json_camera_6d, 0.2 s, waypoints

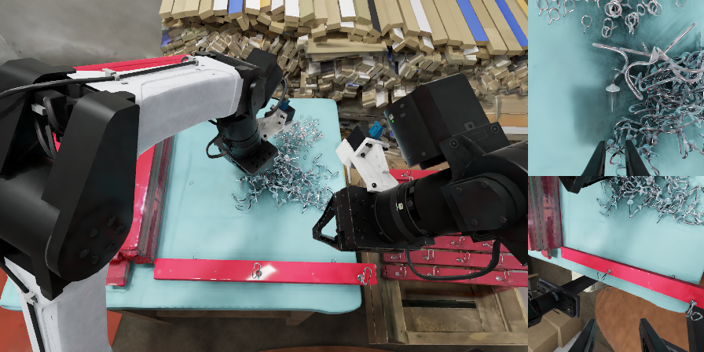R 90 74 414, -49 32 81, 87 15 46, 41. L -25 -14 618, 9 44 89, 71 60 -37, 19. Camera 569, 0 -48 -88
{"right": {"position": [0.090, 0.074, 0.414], "rotation": [-0.032, -0.935, 0.353, 0.873, 0.146, 0.465], "gripper": 0.041}, "left": {"position": [-0.025, -0.014, 0.618], "rotation": [0.699, -0.666, 0.262, 0.710, 0.602, -0.365], "gripper": 0.019}}

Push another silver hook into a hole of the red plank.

{"right": {"position": [0.086, 0.068, 0.410], "rotation": [-0.038, -0.944, 0.329, 0.862, 0.135, 0.489], "gripper": 0.042}, "left": {"position": [-0.009, -0.038, 0.616], "rotation": [0.723, -0.673, 0.156, 0.676, 0.644, -0.357], "gripper": 0.020}}
